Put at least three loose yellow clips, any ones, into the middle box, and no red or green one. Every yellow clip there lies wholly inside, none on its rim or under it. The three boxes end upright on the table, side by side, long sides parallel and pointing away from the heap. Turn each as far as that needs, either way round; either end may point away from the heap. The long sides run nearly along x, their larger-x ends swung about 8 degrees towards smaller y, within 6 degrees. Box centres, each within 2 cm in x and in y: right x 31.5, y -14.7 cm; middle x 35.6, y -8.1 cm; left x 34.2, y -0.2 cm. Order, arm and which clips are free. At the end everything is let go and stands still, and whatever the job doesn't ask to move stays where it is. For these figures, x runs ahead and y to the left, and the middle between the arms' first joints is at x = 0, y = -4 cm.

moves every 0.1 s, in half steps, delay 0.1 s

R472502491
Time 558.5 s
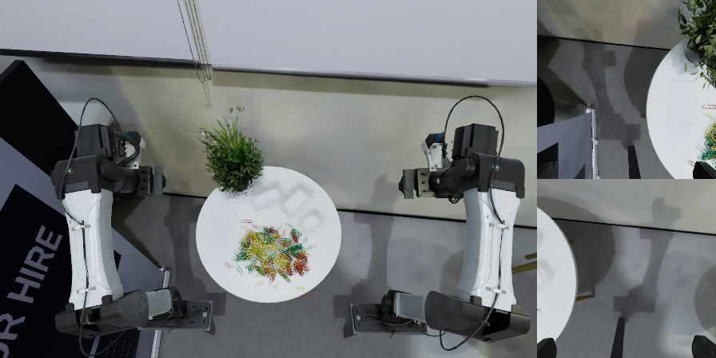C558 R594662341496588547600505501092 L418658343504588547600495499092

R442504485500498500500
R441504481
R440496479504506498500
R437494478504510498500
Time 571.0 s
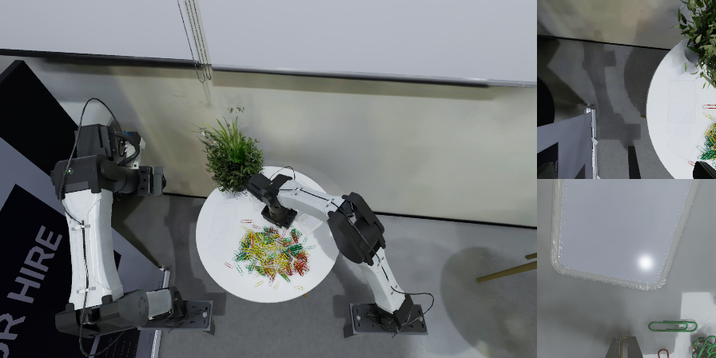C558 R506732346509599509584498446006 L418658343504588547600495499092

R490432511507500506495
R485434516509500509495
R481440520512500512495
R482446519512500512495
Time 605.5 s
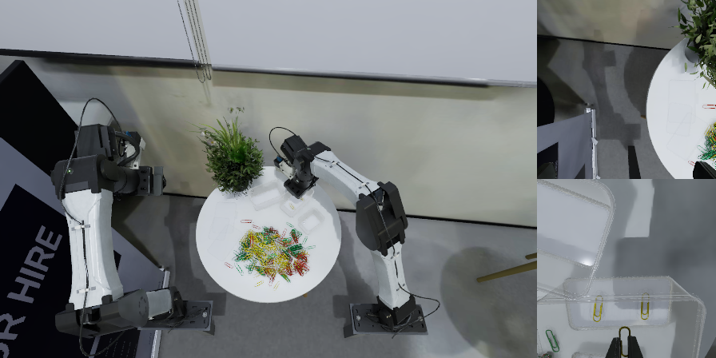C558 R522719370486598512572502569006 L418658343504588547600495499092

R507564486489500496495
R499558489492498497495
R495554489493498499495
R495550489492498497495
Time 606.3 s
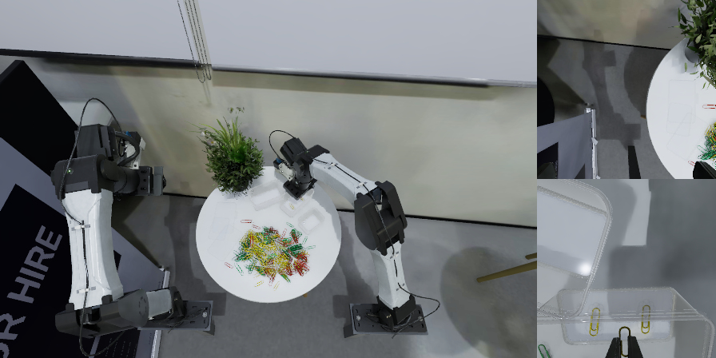C558 R521721371485598514572501569006 L418658343504588547600495499092

R503548483489500494495
R504540485489500496495
R502524490493500499495
R500508496
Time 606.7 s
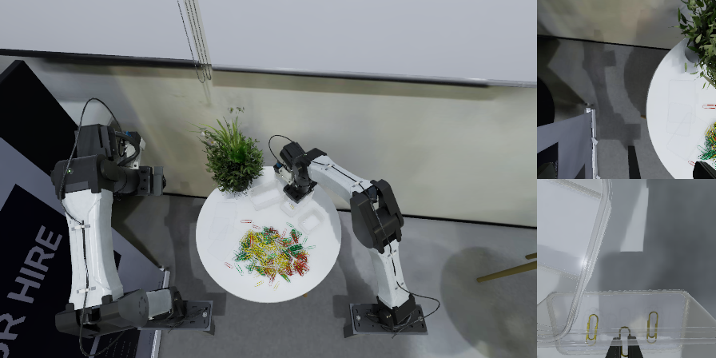C558 R522727369487599509572503569006 L418658343504588547600495499092

hold
hold
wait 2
R500500500500500500514
R500500500500500500513
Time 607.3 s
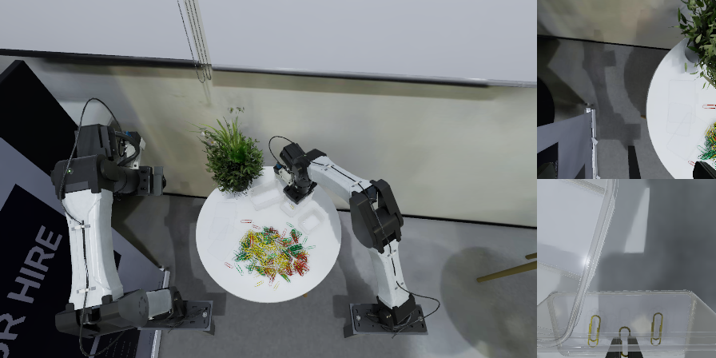C558 R522727369486599509572504569014 L418658343504588547600495499092

R500500500500500500509
hold
hold
hold
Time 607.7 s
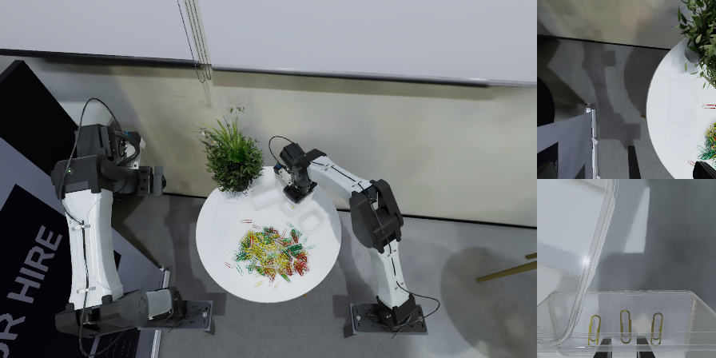C558 R522727369486599509572504569018 L418658343504588547600495499092

R500466504503500501500
R497430508508500503500
R499390507509500505500
R496356511514502507500
R502348486515516509500
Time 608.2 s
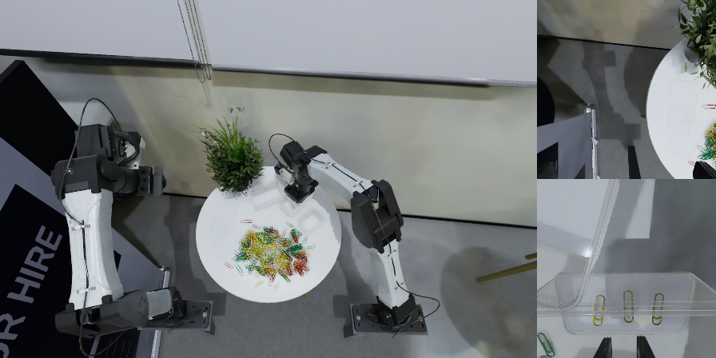C558 R524720366490599504572505569018 L418658343504588547600495499092

R508348461515530509500
R514374454514544507500
R511404457513552505500
R514440463510556502500
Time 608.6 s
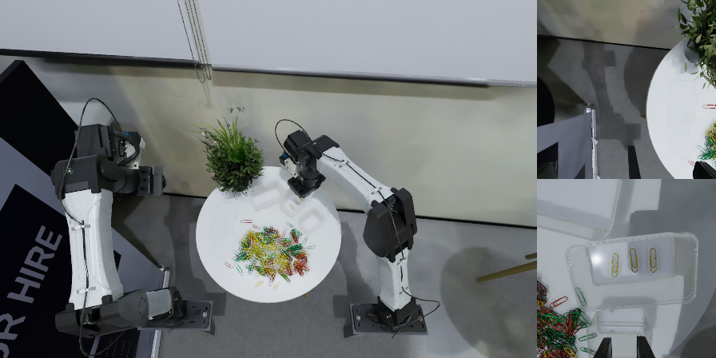C558 R525702359487599510584505554018 L418658343504588547600495499092

R520458467506560499500
R520462471508562498500
R519458474511562499500
R518458476511562499500
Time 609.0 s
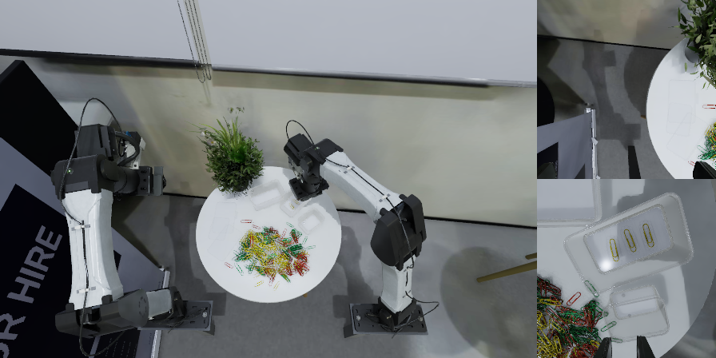C558 R526701355491599512595504532018 L418658343504588547600495499092

R517460479511562499500
R518464481511562499500
R518466481511562499500
R518468481513562499500
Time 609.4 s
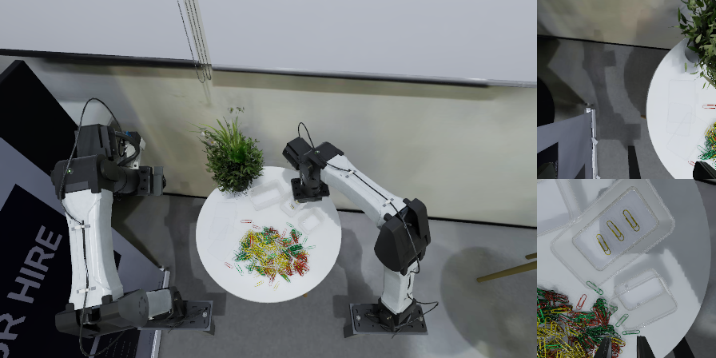C558 R527700351497599515600503500018 L418658343504588547600495499092

R518468481513562499500
R519470480512562497500
R519470480512562497500
R519474480513562499500
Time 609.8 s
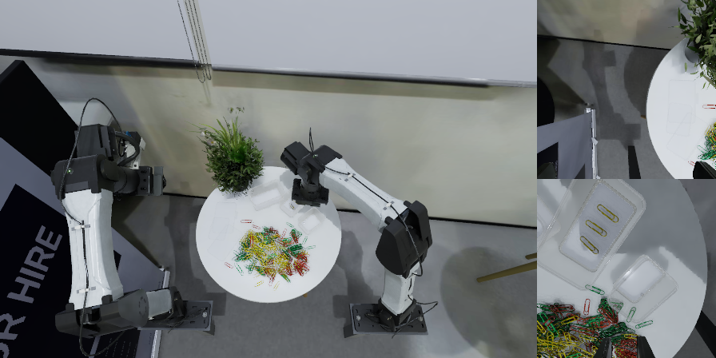C558 R527701348503599515596501472018 L418658343504588547600495499092

R519476480514562498500
R521480479514562498500
R523484478514562498500
R527498472514562496500
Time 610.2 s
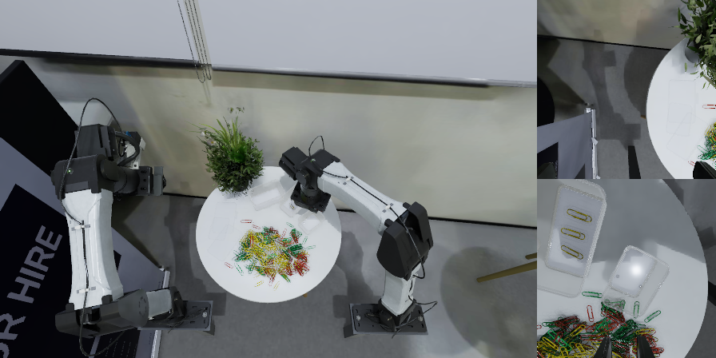C558 R529702345509599514586500449018 L418658343504588547600495499092

R530510469514562496500
R523500478514546498500
R517502494517534499500
R515502504517524499500
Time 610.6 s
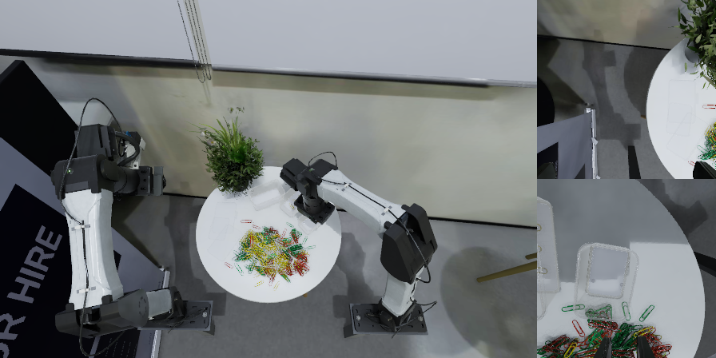C558 R531708341515598511571498430018 L418658343504588547600495499092

R516506501514520498500
R514504502513516499500
R513498505513512499500
R511494506513510499500
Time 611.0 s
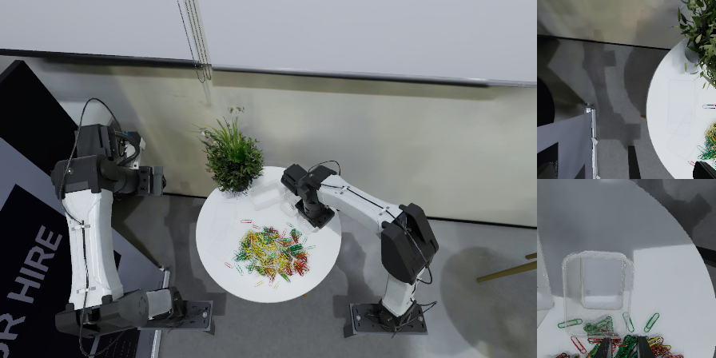C558 R532713340516598511566498425018 L418658343504588547600495499092

R512492508513510499500
R512492508512510497500
R513492509512510497500
R513492509512508497500
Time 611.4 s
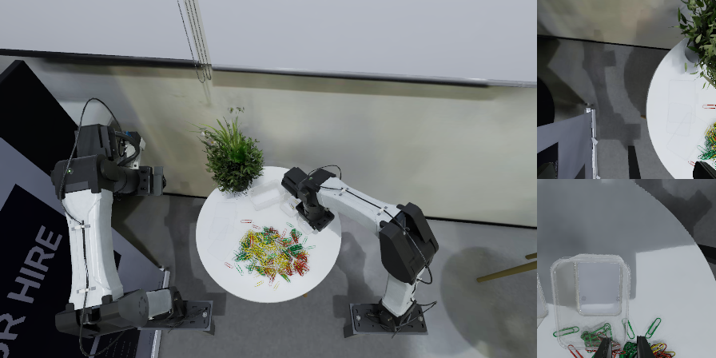C558 R533716340516598511563498423018 L418658343504588547600495499092

R513488509512506497500
R512484508510506498500
R511482510510504498500
R509480511512504497500
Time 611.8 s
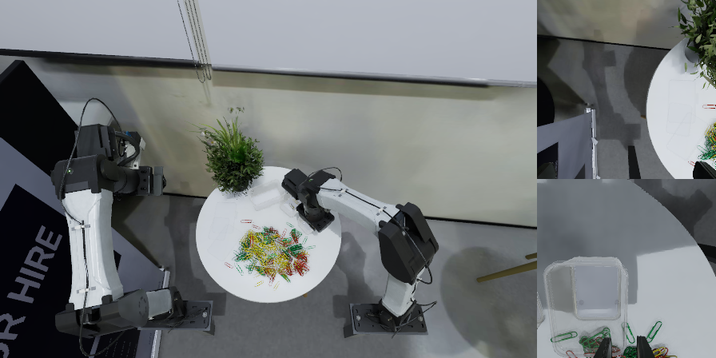C558 R533717339517598511562498422018 L418658343504588547600495499092

R509480509512504497500
R509480509510504498500
R509480509510504498500
R505484506509502500500
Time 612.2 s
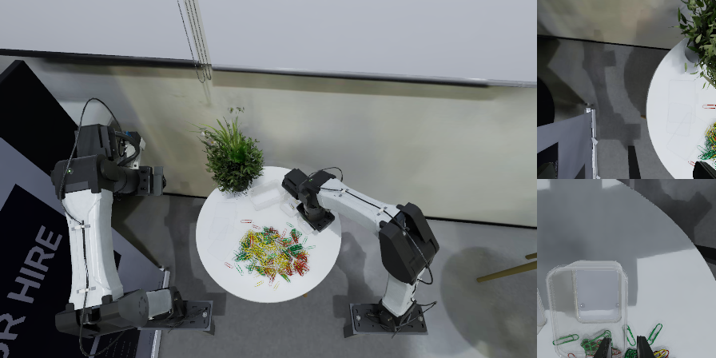C558 R534716340518597514561500421018 L418658343504588547600495499092

R502490504
R501496502
hold
hold
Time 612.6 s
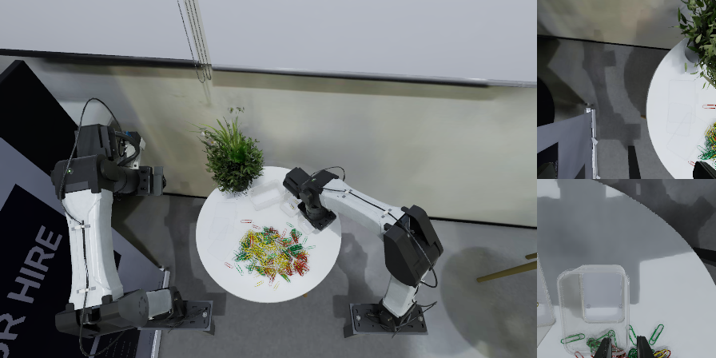C558 R534714341518597516561502421018 L418658343504588547600495499092

hold
R506522495495500498510
R512538492494502496510
R515544489493502494500
R512544492494502496500
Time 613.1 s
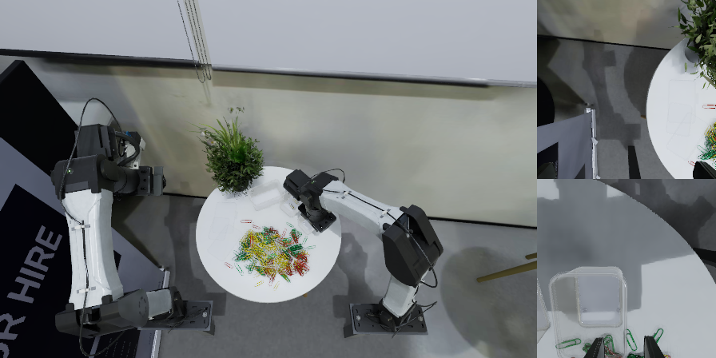C558 R535718340519597516561501421028 L418658343504588547600495499092

R510542498494502496500
R510538498494502496500
R511538499494502496500
R511538499491502495500
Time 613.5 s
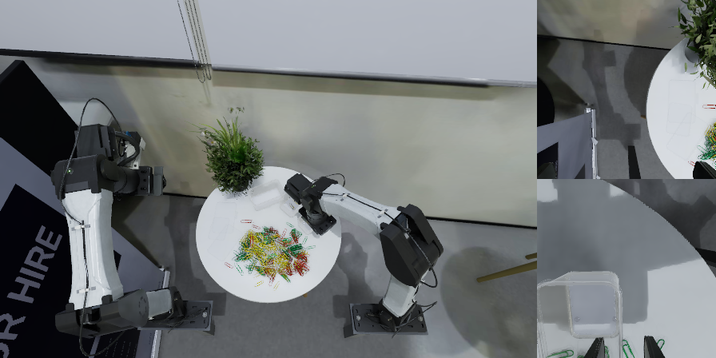C558 R536721340518597516560502420028 L418658343504588547600495499092

R505534502494500496500
R499530503497498499500
R495528503
R499524498
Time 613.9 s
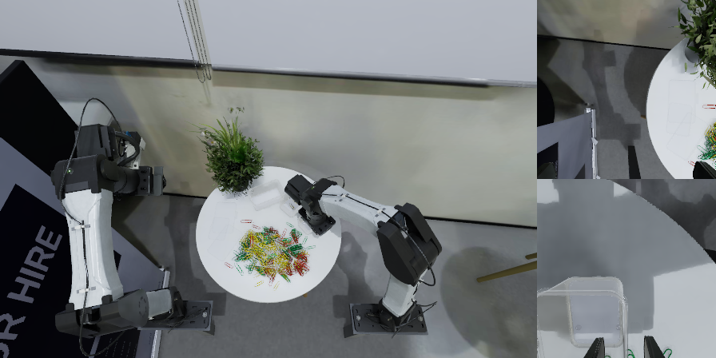C558 R535723341517597518560504420028 L418658343504588547600495499092

R499522498495498498500
R501520497495498498500
R502520495494498496500
R502520495494498496500
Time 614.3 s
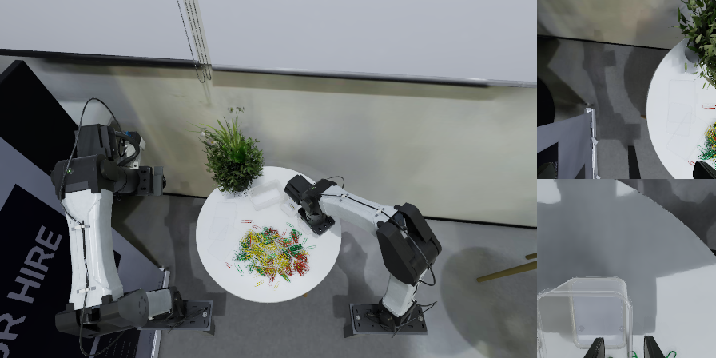C558 R535724342517597518560504420028 L418658343504588547600495499092

R502518495494498496500
R502516495494498496500
R501510497
R499506498
